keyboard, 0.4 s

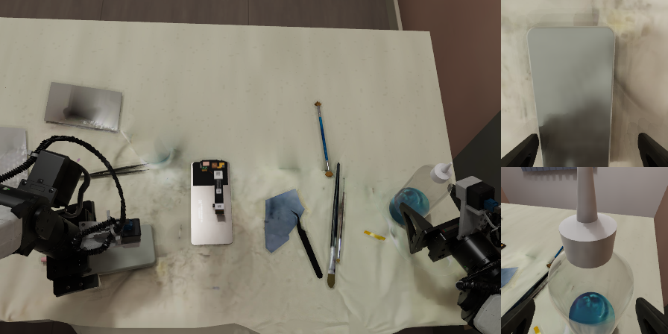R 343 757 306, -38 28 88, 92 6 38, 94. L -215 831 221, 24 97 1, 19 -3 -98, 94. Camera 863, 5 90 43, 100 -6 0

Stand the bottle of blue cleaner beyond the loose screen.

R> a4 f2 w8 L> d2 f7 w1
